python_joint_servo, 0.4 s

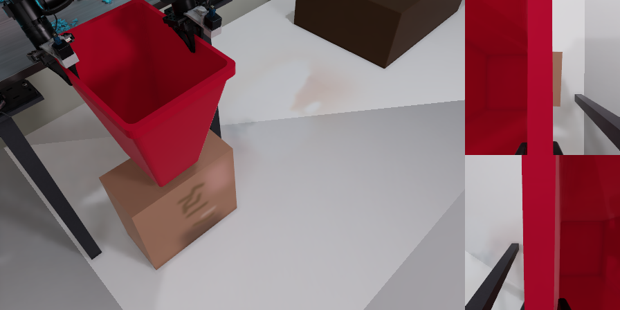R joints 133 79 38 -39 -10 -47, -185 -155 25, -25 2 -97, -1 100 2, 21. L joints -93 69 31 -46 25 86, -79 135 32, -42 -7 -90, -1 100 -7, 18. Camera -890 336 604, 49 -41 -77, -68 -73 -5
right.servo_j([2.318, 1.378, 0.671, -0.678, -0.168, -0.824])
right.gripper.move(0.021)
left.servo_j([-1.627, 1.213, 0.541, -0.797, 0.429, 1.500])
left.gripper.move(0.018)

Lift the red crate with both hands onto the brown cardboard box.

right.servo_j([2.277, 1.306, 0.662, -0.710, -0.229, -0.856])
right.gripper.move(0.000)
left.servo_j([-1.567, 1.216, 0.557, -0.840, 0.498, 1.568])
left.gripper.move(0.000)
